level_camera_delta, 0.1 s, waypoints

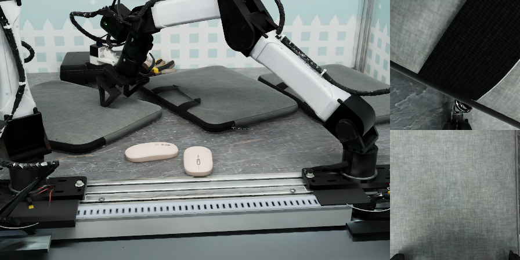R -196 458 1242, -39 88 27, 57 0 82, 78. L -462 486 1086, 6 97 24, 98 -1 -20, 8. Camera 502, 0 40 91, 100 0 0

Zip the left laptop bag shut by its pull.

R512526492495500492500 L542514456491499495492
